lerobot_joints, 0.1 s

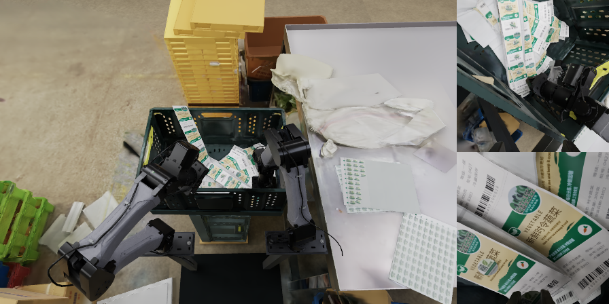R joints 16 133 50 -14 -1 16, 245 -149 -114, -13 0 -99, -2 -100 0, 16. L joints -35 52 49 -54 4 -85, 190 89 218, 40 -35 -85, 64 -56 53, 45. Camera -158 1 1008, 48 0 -88, -1 -100 -1
{"right_j1.pos": 15.8, "right_j2.pos": 132.7, "right_j3.pos": 49.9, "right_j4.pos": -13.6, "right_j5.pos": -1.5, "right_j6.pos": 16.2, "right_grip.pos": 18, "left_j1.pos": -34.8, "left_j2.pos": 51.7, "left_j3.pos": 48.9, "left_j4.pos": -54.5, "left_j5.pos": 4.4, "left_j6.pos": -84.6, "left_grip.pos": 49}

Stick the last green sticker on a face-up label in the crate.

{"right_j1.pos": 16.5, "right_j2.pos": 137.1, "right_j3.pos": 48.1, "right_j4.pos": -9.9, "right_j5.pos": -2.3, "right_j6.pos": 17.3, "right_grip.pos": 15, "left_j1.pos": -34.5, "left_j2.pos": 52.5, "left_j3.pos": 49.1, "left_j4.pos": -55.1, "left_j5.pos": 4.7, "left_j6.pos": -83.5, "left_grip.pos": 49}
